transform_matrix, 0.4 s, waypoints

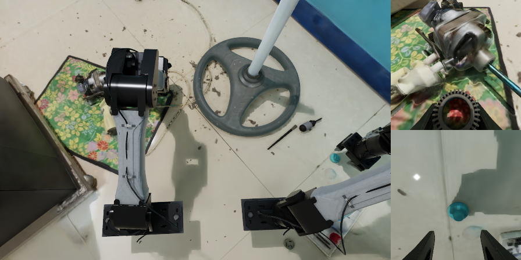R 168 -473 55, -1 1 -100, -81 -58 0, 58. L 436 290 34, 19 80 -57, 95 -29 -8, 46. Camera 52 53 846, 27 -2 -96, -4 -100 1
right matrix: 0.581 -0.814 -0.010 0.168 -0.814 -0.581 0.009 -0.473 -0.013 0.003 -1.000 0.055; gripper: 0.058
left matrix: 0.230 0.954 0.193 0.436 0.525 -0.288 0.801 0.290 0.819 -0.082 -0.567 0.034; gripper: 0.046

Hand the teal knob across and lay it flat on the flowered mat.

right matrix: 0.583 -0.813 -0.014 0.169 -0.813 -0.583 0.005 -0.473 -0.012 0.009 -1.000 0.056
left matrix: 0.233 0.908 0.347 0.434 0.492 -0.418 0.763 0.230 0.839 -0.007 -0.545 0.134; gripper: 0.040
